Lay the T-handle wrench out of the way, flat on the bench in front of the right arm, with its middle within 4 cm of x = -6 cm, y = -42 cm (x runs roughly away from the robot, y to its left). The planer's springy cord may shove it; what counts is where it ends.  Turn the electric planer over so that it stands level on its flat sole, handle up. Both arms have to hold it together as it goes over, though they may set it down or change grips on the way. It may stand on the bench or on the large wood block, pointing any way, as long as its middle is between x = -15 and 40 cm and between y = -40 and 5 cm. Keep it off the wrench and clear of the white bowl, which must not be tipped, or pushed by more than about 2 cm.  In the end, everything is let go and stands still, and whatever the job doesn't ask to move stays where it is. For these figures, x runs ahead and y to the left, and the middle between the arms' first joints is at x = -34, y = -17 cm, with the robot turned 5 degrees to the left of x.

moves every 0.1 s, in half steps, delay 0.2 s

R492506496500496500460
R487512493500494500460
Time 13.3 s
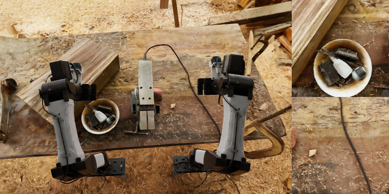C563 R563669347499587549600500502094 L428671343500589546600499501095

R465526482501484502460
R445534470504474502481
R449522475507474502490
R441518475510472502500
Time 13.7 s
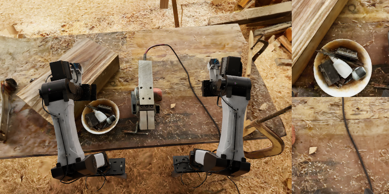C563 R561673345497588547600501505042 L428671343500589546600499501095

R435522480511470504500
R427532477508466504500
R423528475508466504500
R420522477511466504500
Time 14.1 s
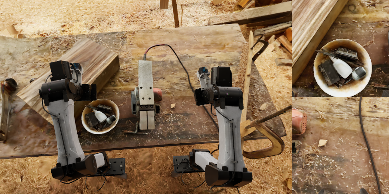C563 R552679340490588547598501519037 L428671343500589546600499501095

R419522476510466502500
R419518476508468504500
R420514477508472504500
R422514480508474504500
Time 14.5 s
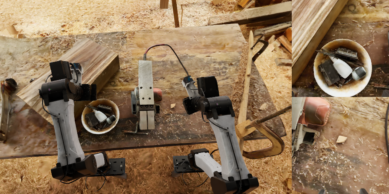C563 R539684335480587546592500539037 L428671343500589546600499501095

R422514480508476501500
R421510482508476501500
R423508485507480499500
R423508488507480499500
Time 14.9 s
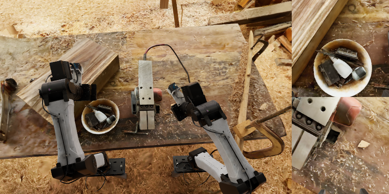C563 R525688330471586543582500557037 L428671343500589546600499501095

R423510490506480498500
R423514490503480497500
R421516492505480496500
R418516491505478496500
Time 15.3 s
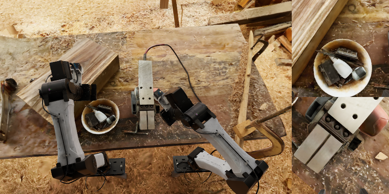C563 R512690326466585539572497569037 L428671343500589546600499501095

R416516491505478496500
R417520493505476496500
R415520494506476495500
R419516496506476495500
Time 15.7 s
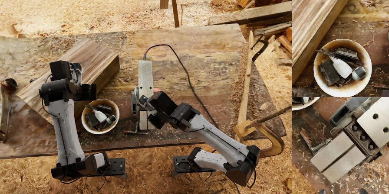C563 R499695323464587533560495580037 L428671343500589546600499501095

R421522497506474495500
R422526499506472495500
R428528497505472493500
R431536497504470492500
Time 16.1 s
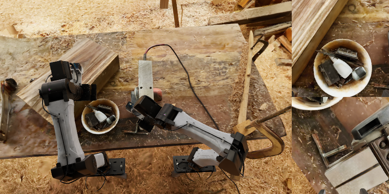C563 R488701321465590527549492587037 L428671343500589546600499501095

R431542497504470492500
R441540497504472492500
R444544494501472492500
R448540496501474494500
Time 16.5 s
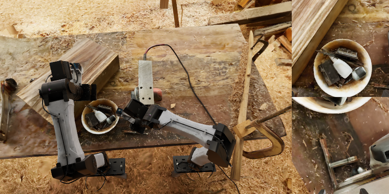C563 R480709321468592523537490592037 L428671343500589546600499501095

R451538496501476494500
R463524496500482497500
R468518495500484500500
R471512495500486500500
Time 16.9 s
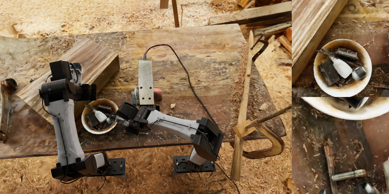C563 R473719320473594519525488596037 L428671343500589546600499501095

R472516494499486498500
R472518491496488498500
R477514490497488500500
R478510492497490500500
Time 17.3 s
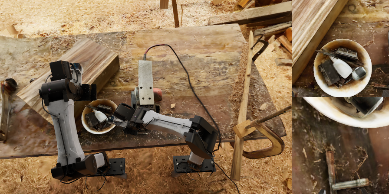C563 R471723321474595517519487597037 L428671343500589546600499501095

R481502492498492501500
R481506492497492500500
R482508491497490500500
R482508491497490500500
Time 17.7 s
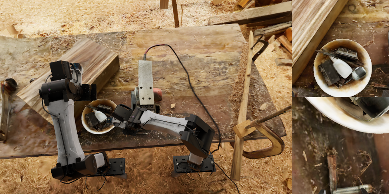C563 R469726320475595516517488598037 L428671343500589546600499501095

R485506491497492500500
R485500491497494500500
R487498493
R488496492
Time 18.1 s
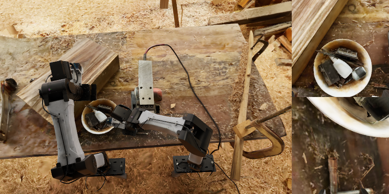C563 R469727320476596515514488598037 L428671343500589546600499501095

R491498492
R492498491
R492498491
R492498491
R492498491
R492498491
R492498491
R498500494
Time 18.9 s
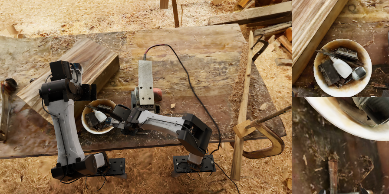C563 R468727320475596515514488598037 L428671343500589546600499501095

R502502496
R505502496
R505502496
R505502496
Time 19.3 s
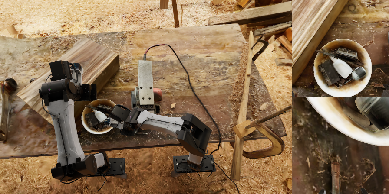C563 R466726320474595515512488599037 L428671343500589546600499501095

R505502496
R503502497
R503502497
R503502497
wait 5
R502508499
R502516499
R503538497498500501500
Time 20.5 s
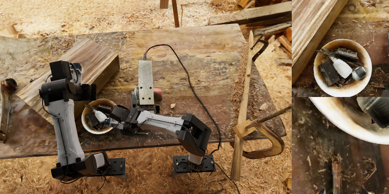C563 R467727319475596514512489599037 L428671343500589546600499501095

R503556497
R503554497
R498548501
R493536503499500506500
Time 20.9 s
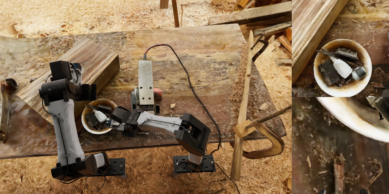C563 R468732319476596513512490599037 L428671343500589546600499501095

R493534503
R497530503
R500528503
R501524504
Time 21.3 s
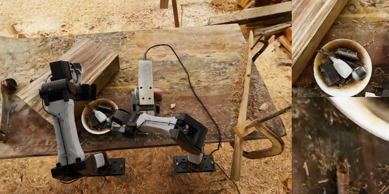C563 R467736318475596512512491599037 L428671343500589546600499501095

R499526506
R502526506
R504522505
R504520505
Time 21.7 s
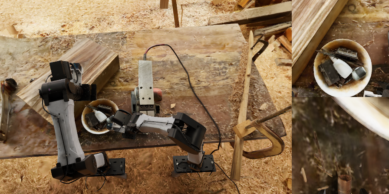C563 R467740318475596512512491599037 L428671343500589546600499501095

R504518505
R504518505
R507518502
R510518502
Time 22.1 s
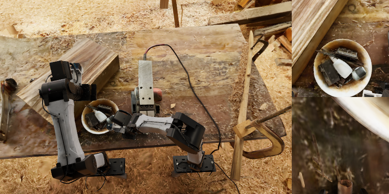C563 R466741318474596512512491599037 L428671343500589546600499501095

R510518502
R511518501
R511518501
R511518501
R511518501
R511518501
R513518500
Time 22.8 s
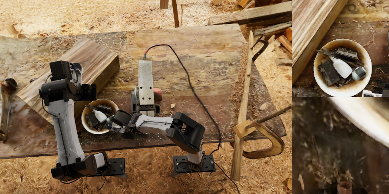C563 R466741319473595512512491599037 L428671343500589546600499501095

R513518500
R513518500
R513518500
R516522497
R519526498
R516522497
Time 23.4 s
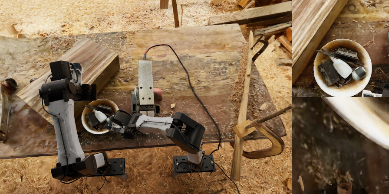C563 R466741319472595512511490599037 L428671343500589546600499501095

R513516497498500494500
R513518497499500493500
R513518497499500493500
R513518497499502493500
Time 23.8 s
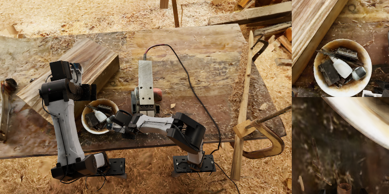C563 R466741319471595513511490599037 L428671343500589546600499501095

R514518499499502493500
R516518500499502493500
R514518501499502493500
R514518501499502493500
R516518500499502493500
R513518500499502493500
R514518499499502493500
R514518499499502493500
R514518501499502493500
R514518501499502493500
R514516501499502493500
R513514500499502493500
R510508500499502493463
R510504500499502493463
R510500502499502493485
R508498501499502493487
R508498501499502493487
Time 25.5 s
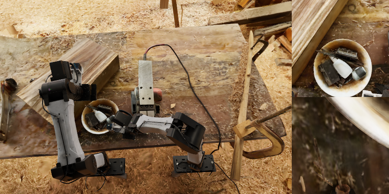C563 R465741318471595512511491599014 L428671343500589546600499501095

R510498502501502494487
R508496501
R507492499
R502484490
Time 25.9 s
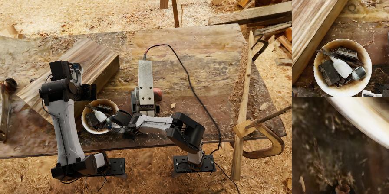C563 R465741318472595511511491599014 L428671343500589546600499501095

R495474481
R485456469
R477442462
R474414462503506500490
R477394462504508502490
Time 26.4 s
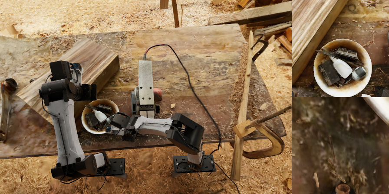C563 R465740314475596510509493599014 L428671343500589546600499501095

R498370468505512503490
R515354475504516505490
R546354491505528503490
R564362502504538502490
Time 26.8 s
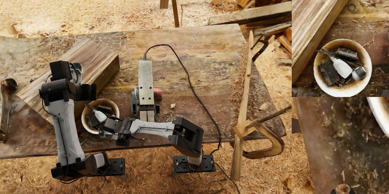C563 R461729307475597509509493599014 L428671343500589546600499501095

R587388515504546499490
R596406523504552499490
R602426534504556499490
R602438541506556501490
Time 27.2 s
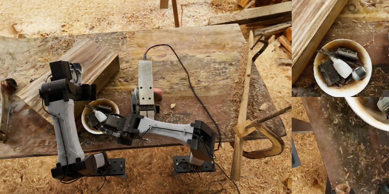C563 R467712306476596513523493597014 L428671343500589546600499501095

R583456533506544501490
R585470532504542499490
R586476533504544499490
R579478531506538501490
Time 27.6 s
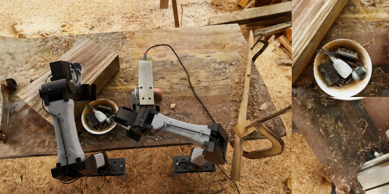C563 R480705311480596518544493589014 L428671343500589546600499501095

R583476536507540502490
R584478537507540502490
R576482534507536502490
R581488537508538501490
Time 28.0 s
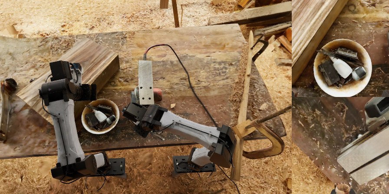C563 R491705315485597520559493580014 L428671343500589546600499501095

R584492537508538501490
R579492534508536501490
R580494538508536501490
R580496538508536501490
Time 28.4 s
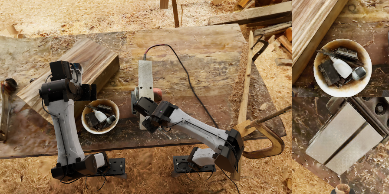C563 R502706320489597522573492568014 L428671343500589546600499501095

R581500540508534501490
R582502544510534502490
R578504545511532504490
R577506548513532503490
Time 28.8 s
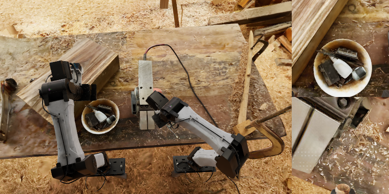C563 R515709326495597523585492553014 L428671343500589546600499501095

R550498534513520503490
R546500535513518503490
R553504540513520503490
R568512546511526501490
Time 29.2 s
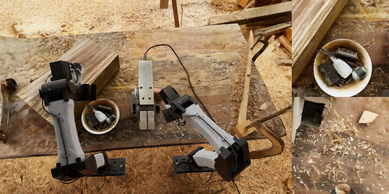C563 R526713331500597524592491538014 L428671343500589546600499501095

R573518549511528501490
R567522548510524502490
R558522546510520502490
R555526546508518501490
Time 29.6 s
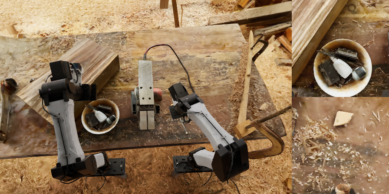C563 R535716336503597525596491525014 L428671343500589546600499501095

R553530547510518500490
R549526545510516500490
R551534544510516500490
R548534543513512500490
